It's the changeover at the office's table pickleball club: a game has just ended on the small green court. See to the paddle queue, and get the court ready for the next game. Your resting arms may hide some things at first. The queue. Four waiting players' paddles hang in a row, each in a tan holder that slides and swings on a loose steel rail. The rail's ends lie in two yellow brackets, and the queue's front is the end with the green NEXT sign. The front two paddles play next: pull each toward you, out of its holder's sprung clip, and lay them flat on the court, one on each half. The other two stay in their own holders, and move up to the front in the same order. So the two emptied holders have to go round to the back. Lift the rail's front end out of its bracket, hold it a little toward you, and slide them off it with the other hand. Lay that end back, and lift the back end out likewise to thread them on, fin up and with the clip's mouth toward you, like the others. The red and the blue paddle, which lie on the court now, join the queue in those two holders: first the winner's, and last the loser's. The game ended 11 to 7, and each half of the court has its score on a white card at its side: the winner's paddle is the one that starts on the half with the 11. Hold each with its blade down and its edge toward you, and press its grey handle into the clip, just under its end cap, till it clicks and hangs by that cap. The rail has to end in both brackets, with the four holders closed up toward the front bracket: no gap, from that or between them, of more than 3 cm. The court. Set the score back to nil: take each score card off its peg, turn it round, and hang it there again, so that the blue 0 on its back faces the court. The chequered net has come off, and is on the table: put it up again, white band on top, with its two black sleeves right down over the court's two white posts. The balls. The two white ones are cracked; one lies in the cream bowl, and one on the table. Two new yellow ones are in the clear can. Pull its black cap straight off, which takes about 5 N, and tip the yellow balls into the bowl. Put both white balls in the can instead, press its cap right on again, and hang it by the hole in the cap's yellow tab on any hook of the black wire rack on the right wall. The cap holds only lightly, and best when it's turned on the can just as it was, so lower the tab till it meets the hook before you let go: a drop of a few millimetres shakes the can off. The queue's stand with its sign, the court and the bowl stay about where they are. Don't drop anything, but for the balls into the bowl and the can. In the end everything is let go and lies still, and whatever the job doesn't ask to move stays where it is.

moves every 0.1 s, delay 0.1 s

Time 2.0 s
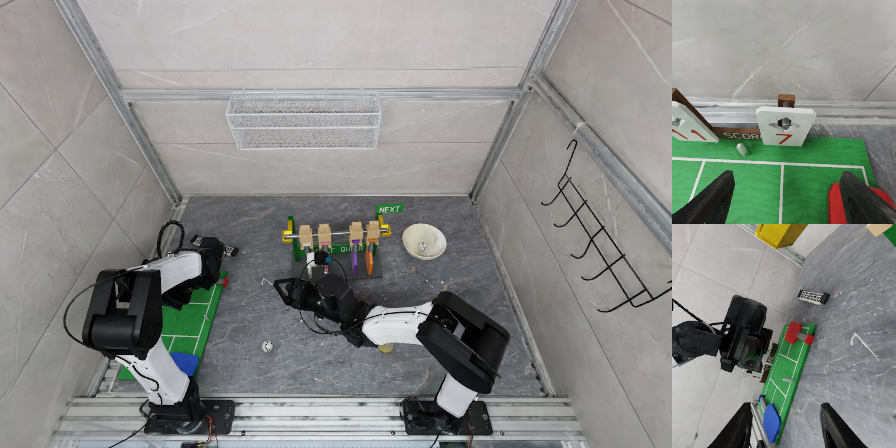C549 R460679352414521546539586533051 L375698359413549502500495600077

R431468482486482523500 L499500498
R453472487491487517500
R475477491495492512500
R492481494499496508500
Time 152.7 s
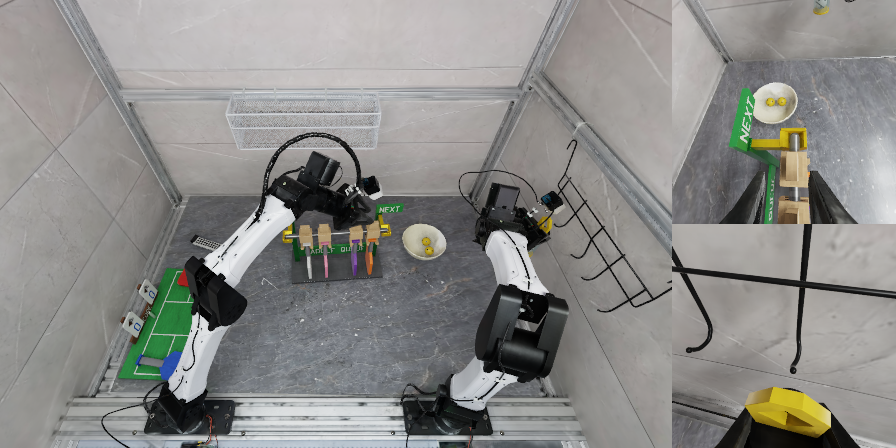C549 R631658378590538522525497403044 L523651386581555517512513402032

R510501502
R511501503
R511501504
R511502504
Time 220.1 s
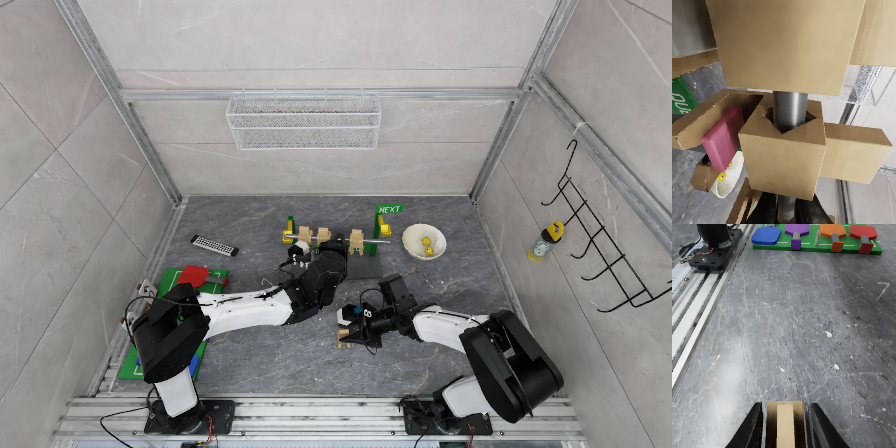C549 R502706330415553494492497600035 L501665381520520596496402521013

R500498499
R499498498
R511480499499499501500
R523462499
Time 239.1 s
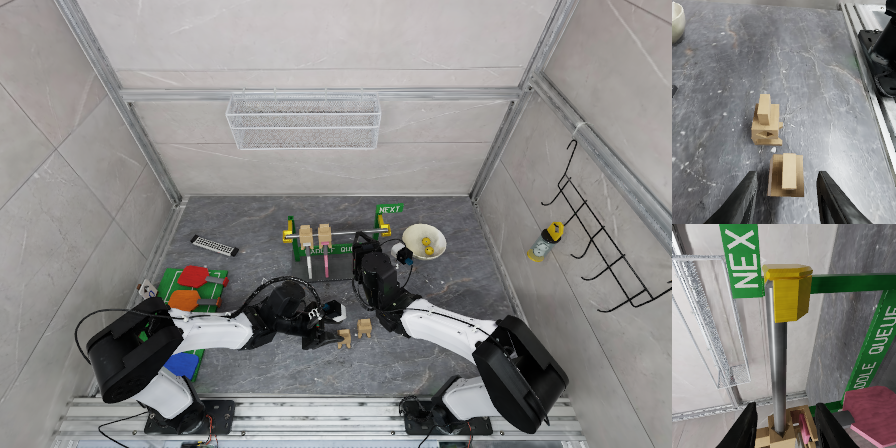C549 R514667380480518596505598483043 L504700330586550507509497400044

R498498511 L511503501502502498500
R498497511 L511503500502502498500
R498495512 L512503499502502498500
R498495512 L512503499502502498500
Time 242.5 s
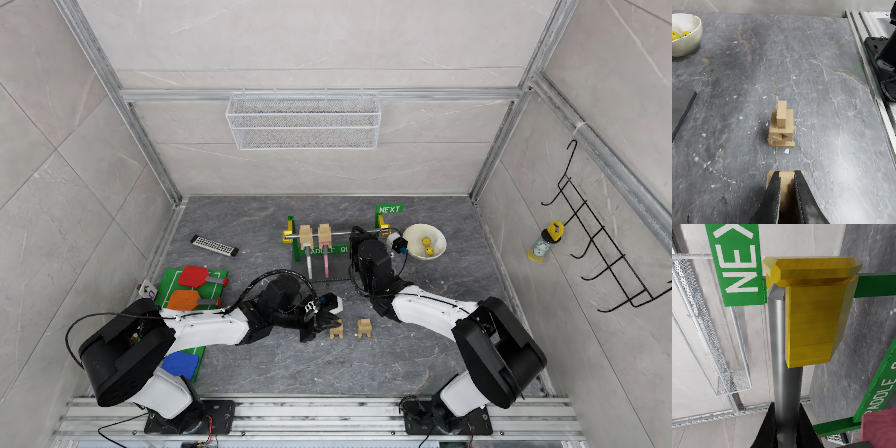C549 R512667389480517596504599484012 L501694335587547511512500401010

R500484499499500516490 L452469516497499505491
R500484499500500515490 L451472512496499506491
R500485499500500514490 L451471511495500505491
R499486498500498513490 L452468511496500504491
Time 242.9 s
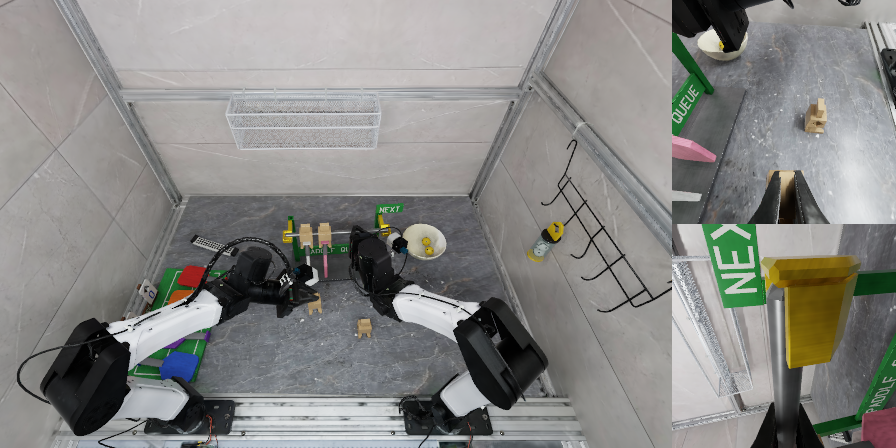C549 R512667389479518596502598482012 L486681346585549518520502402010

R499486497500497512490 L453468509496500503491
R499487495500494511490 L454468507495501503491
R499489493501491509490 L454467506495501503491
R499491492502489507490 L455466506495501502491
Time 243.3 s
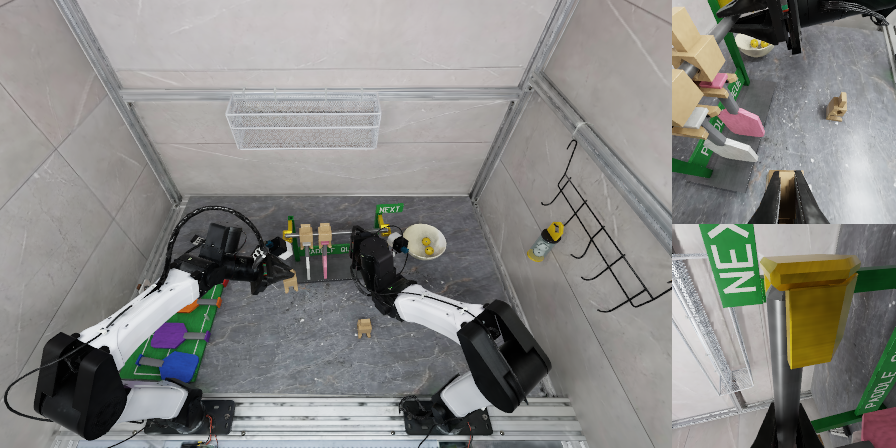C549 R512666388477519596501598481012 L473670355583551523526502403010

R499493490503487505490 L456471506493501502491
R499495491503488503490 L457475505492501502491
R499496492503489502490 L458474505492501501491
R499496494503493503490 L474485495492502500491
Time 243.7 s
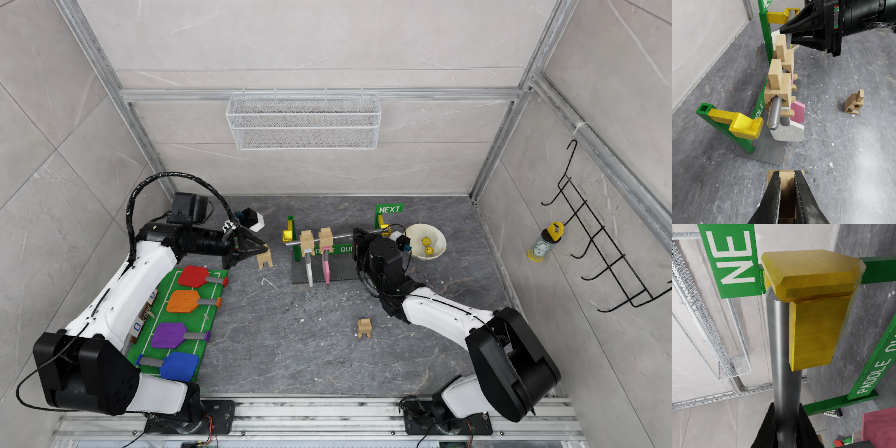C549 R512666386466519592503598481012 L455655366579553529531506405010

R499495496502495505490 L490495486492504499491
R499494497502498506490 L510505482491505498491
R499494497502498506490 L521505487493504497491
R499494497502499506490 L527503493495503497491
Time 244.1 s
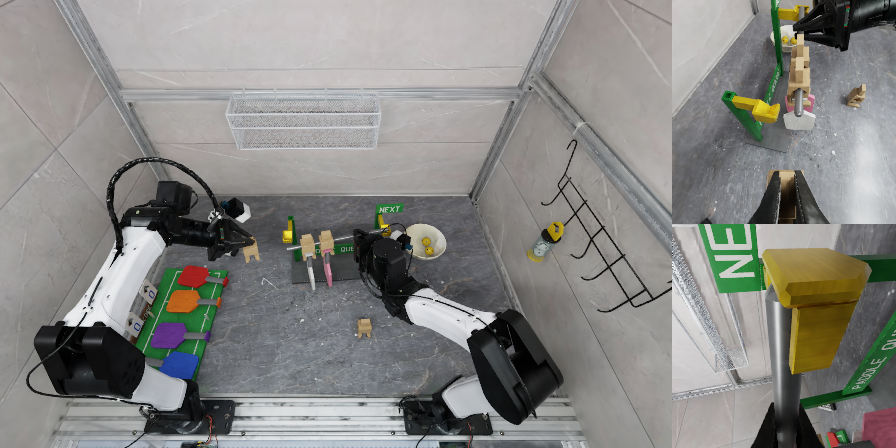C549 R512667386463519591506598481012 L451653367579555528531504405010

R499494497502499506490 L528503498495501497491
R499494498501499506490 L526505502495500498491
R499495498501499505490 L525508504495499499491
R499495498500500504490 L516509503495498500491
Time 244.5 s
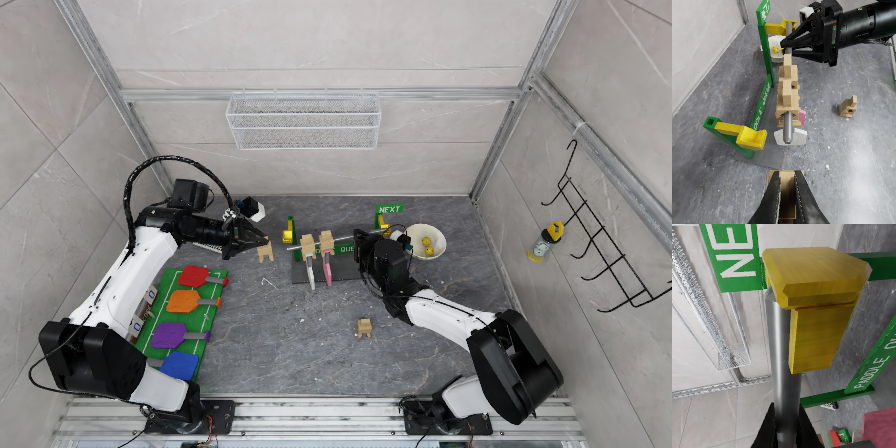C549 R512666385461517591504598483012 L460651367581553524527503404010

R499496498 L507508501496497500491
R499497499 L501507500497497500491
R500498499 L500507498496498501491
L500508496496499501491
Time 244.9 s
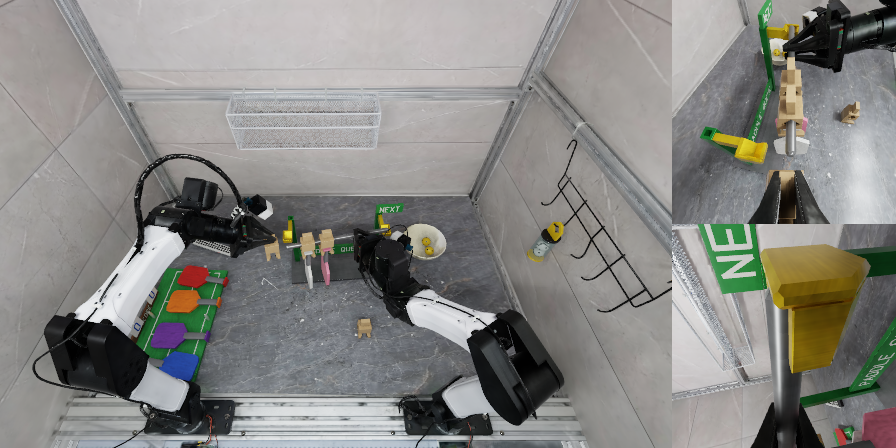C549 R512666385461516591501598483012 L463652369581553525529502404010

L500508495496500501491
L500507495496500501491
L500506495497500500491
L500504496
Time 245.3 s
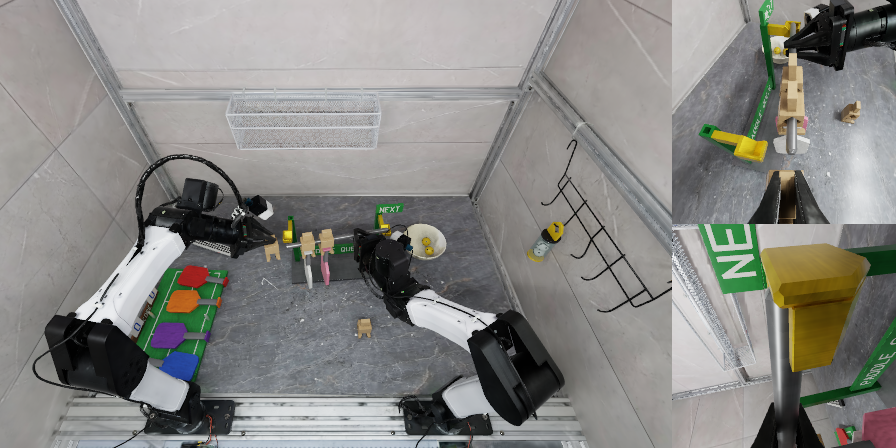C549 R512666385461516591500598482012 L462653369580554525529501404010

L500503496
L500499498
L500498498
L500498498
L500498498
L501498499
L501498499
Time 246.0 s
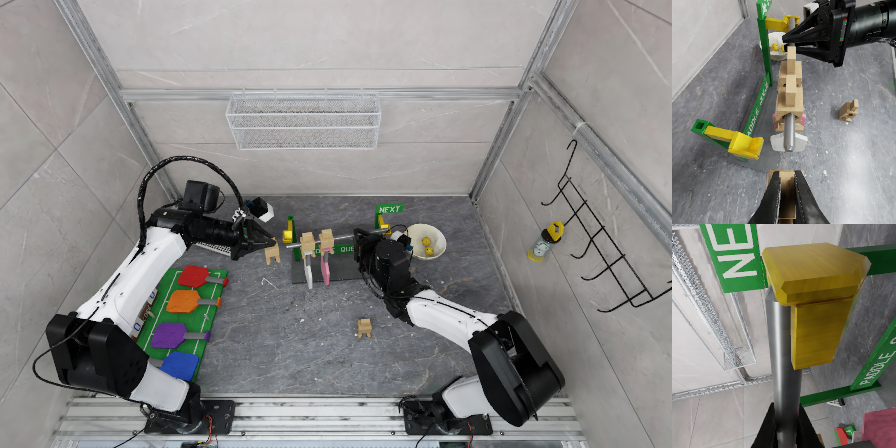C549 R512665385461516590500598482012 L462654368580555524530499405010

L500498499
L500498499
L500498499
L500498499
hold
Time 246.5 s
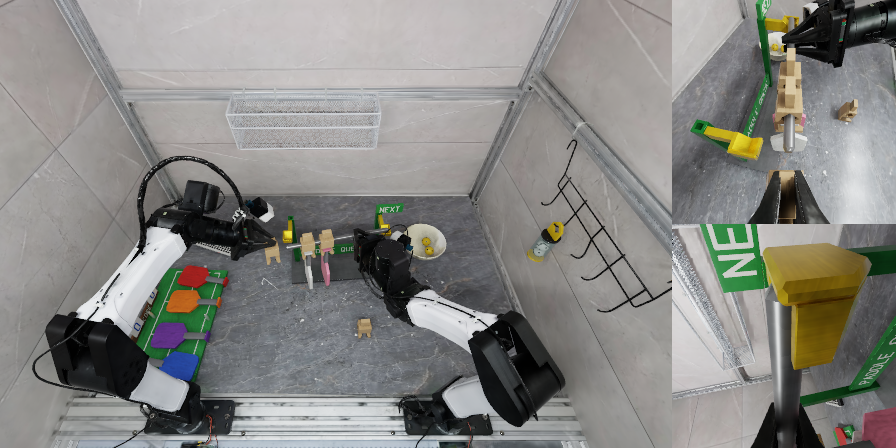C549 R512666385461516590501598482012 L462654368580555524529499404010

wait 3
L503501501
L506502501500502499491
L508503502
L510503503501503498491
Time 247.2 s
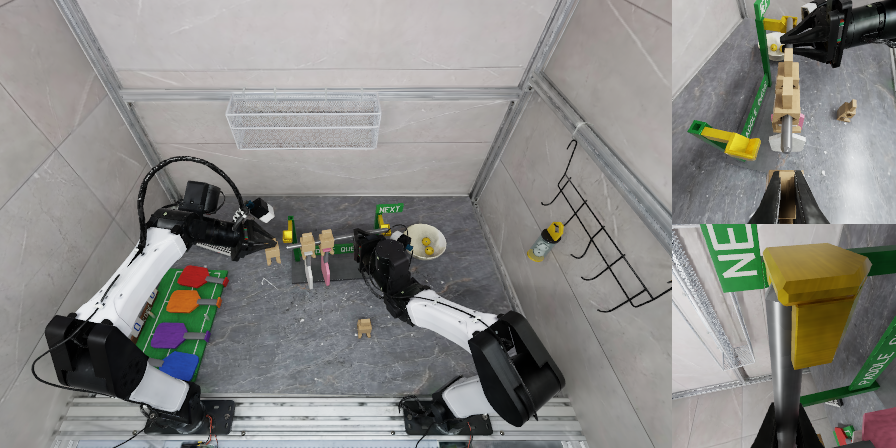C549 R512666385461517590501598482012 L463654367581554523529498404010

L508503504501502498491
L505503505
L504502505
L503501505
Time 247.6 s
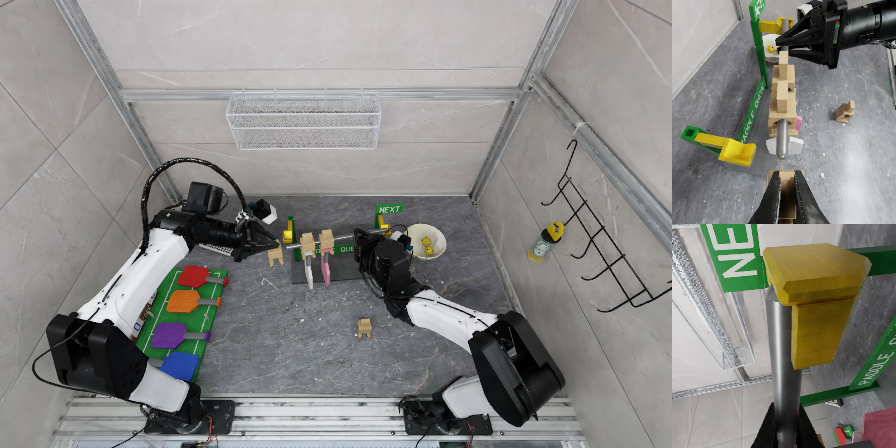C549 R512666385461517590501598482012 L464654367581554523528499404010

L503502505
L503501505
L503502504
L502503504
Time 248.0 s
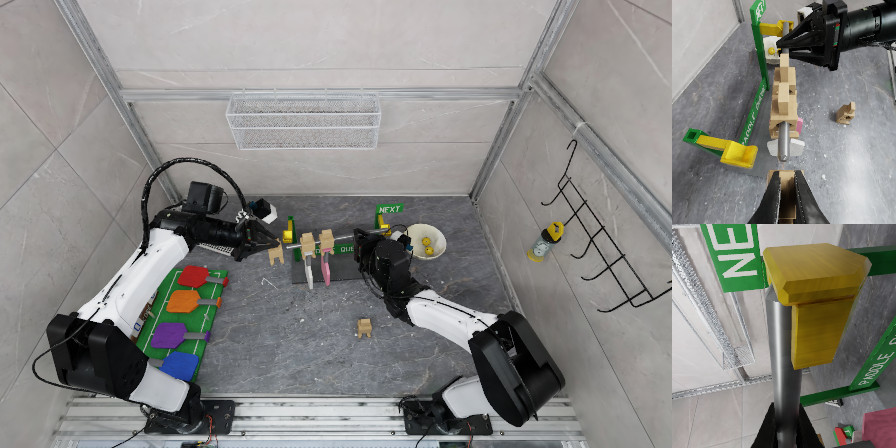C549 R512666385461517590501598482012 L465654367582553523527499404010

L501502503
hold
hold
hold
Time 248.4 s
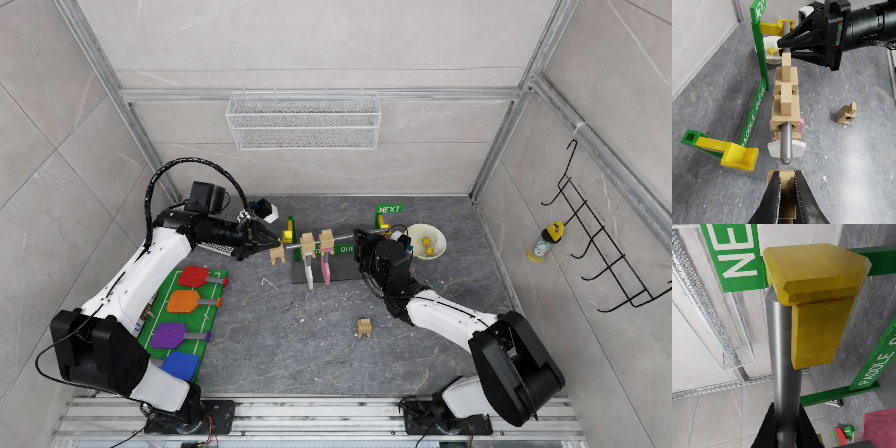C549 R512666385461517590501598482012 L465655368582553522527498404010

hold
L502499501
L505499501
L508499502
L509500503
L508500505
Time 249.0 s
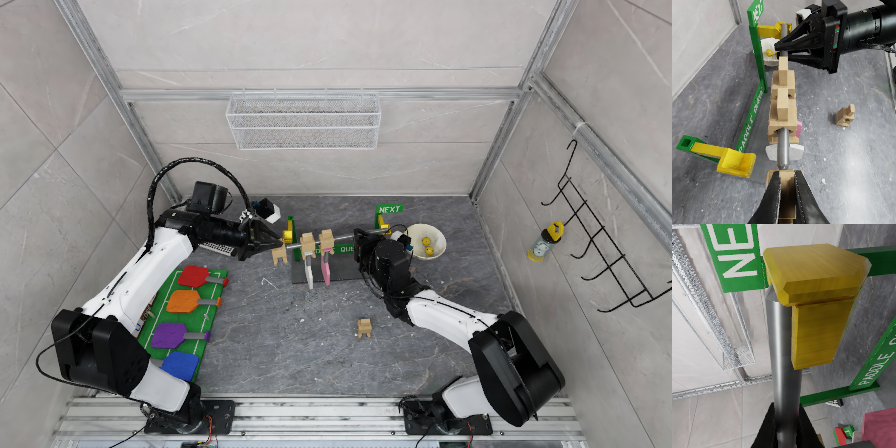C549 R512666385461517590501598482012 L467655368583552521526498403010

L507500506
L508499505
L509499504
L509499504
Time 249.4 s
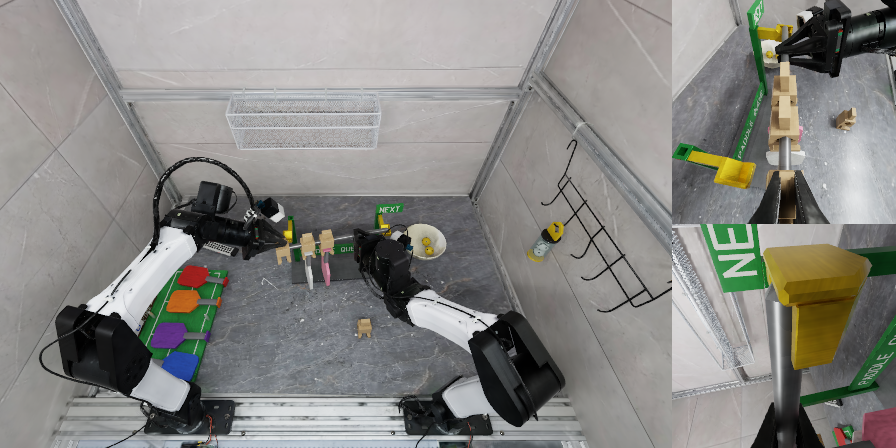C549 R512666385461517590502598483012 L469655369583552521526498404010

L508498503
L508498503
L509498504
L508498503
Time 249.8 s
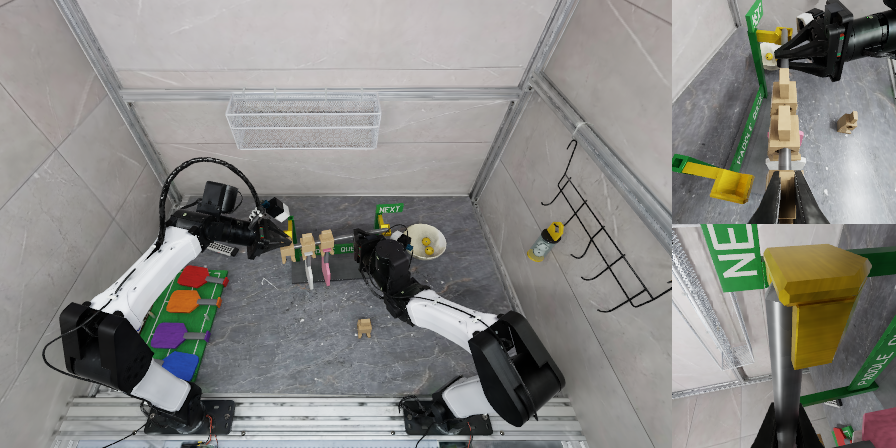C549 R512666385461517590502598483012 L472656369583552521526498403010

L508498504
L508498503
L508498503
L508498503
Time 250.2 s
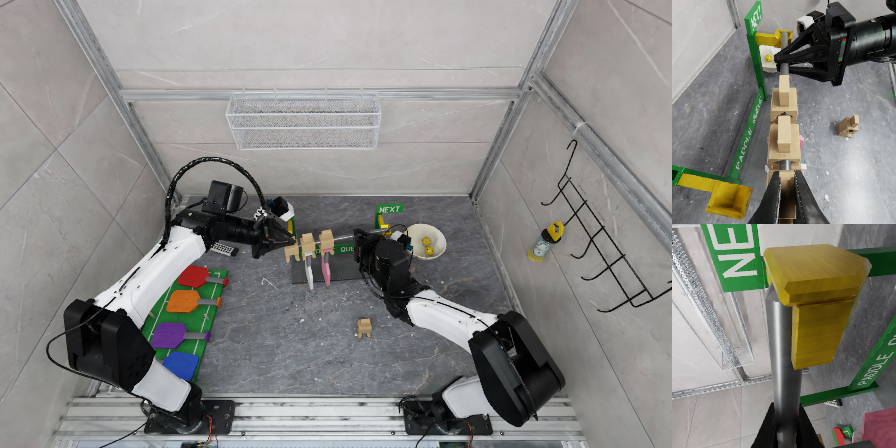C549 R512666385461517590502598483012 L475656370583552521526498403010

L509498504
L509498504
L509498503
L509498503
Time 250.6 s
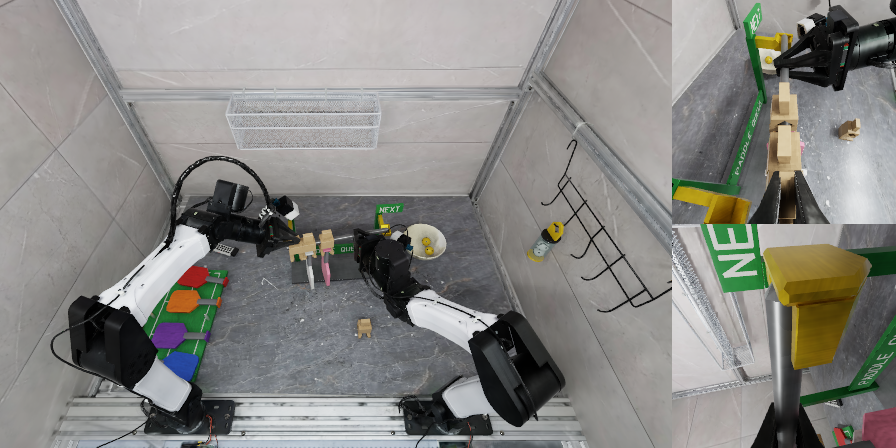C549 R512666385461517590501598482012 L477656371583552521526498403010

L508499503
L506499503
L504499502
L502499502
